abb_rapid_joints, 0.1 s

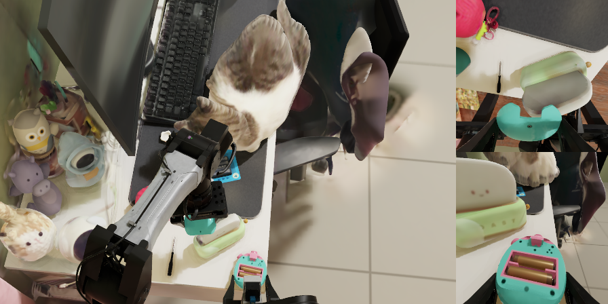R joints 91 117 33 -29 73 114, 159 -51 13, 96 -10 -28, -11 -99 -1, 69. L joints -33 110 94 -83 5 -34, 267 42 129, -17 1 -99, 2 -100 -1, 64. Camera -115 27 1219, 43 -5 -90, -11 -99 0
T_ROB_R: MoveAbsJ [90.9,116.8,33.2,-29.1,72.8,113.8], vmax, fine, tool0;
T_ROB_R: g_MoveTo 68.8;
T_ROB_L: MoveAbsJ [-32.5,109.7,94.1,-82.8,5.0,-33.6], vmax, fine, tool0;
T_ROB_L: g_MoveTo 64.0;

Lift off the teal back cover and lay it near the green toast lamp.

T_ROB_R: MoveAbsJ [90.7,116.0,33.6,-29.8,71.0,112.4], vmax, fine, tool0;
T_ROB_R: g_MoveTo 62.9;
T_ROB_L: MoveAbsJ [-27.8,111.2,93.7,-79.9,4.1,-27.5], vmax, fine, tool0;
T_ROB_L: g_MoveTo 60.7;
